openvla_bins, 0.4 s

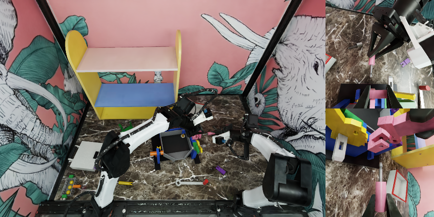R 269 131 854, -74 2 68, -12 -99 -10, 14. L 187 107 791, 74 37 56, 18 70 -69, 22. Camera 878, 0 -64 -77

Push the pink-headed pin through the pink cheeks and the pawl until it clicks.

128 128 128 128 128 128 0 124 129 128 133 150 111 0
